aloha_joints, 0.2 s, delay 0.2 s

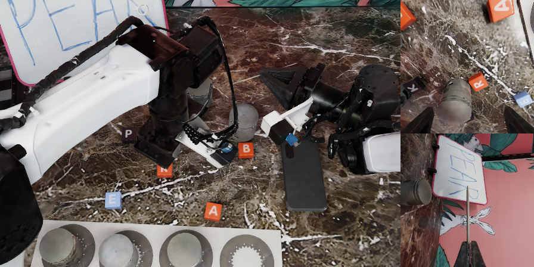R joints 9 111 46 65 -51 -87, 426 -104 155, 51 86 -1, 6 -2 100, 2. L joints -37 117 102 -75 -1 82, 312 61 102, 0 1 -100, -86 51 0, 80. Camera 5 0 713, 48 2 -88, 1 -100 -2
[-0.652, 2.044, 1.786, -1.301, -0.025, 1.427, 0.87, 0.163, 1.944, 0.795, 1.141, -0.890, -1.520, 0.02]

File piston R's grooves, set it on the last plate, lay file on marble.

[-0.607, 2.132, 1.936, -1.377, -0.021, 1.689, 0.89, 0.163, 1.944, 0.795, 1.141, -0.890, -1.520, 0.00]
